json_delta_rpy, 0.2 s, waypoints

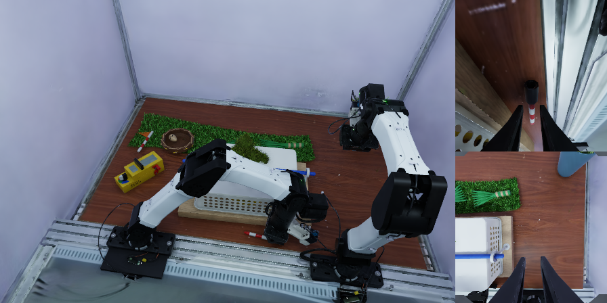R 292 -294 225, 43 0 -90, 0 -100 0, 26. L 67 -90 27, 2 13 -99, -99 16 0, 28. Camera -440 -13 882, 70 9 -71, 15 -99 1

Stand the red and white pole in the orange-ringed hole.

{"right": {"position": {"x": 0.1, "y": -0.1, "z": 0.1}, "rotation": {"roll": 0.0, "pitch": -0.1, "yaw": -0.1}}, "left": {"position": {"x": 1.5, "y": 2.3, "z": -12.0}, "rotation": {"roll": 0.0, "pitch": -0.1, "yaw": 1.0}, "grip": 0.31}}
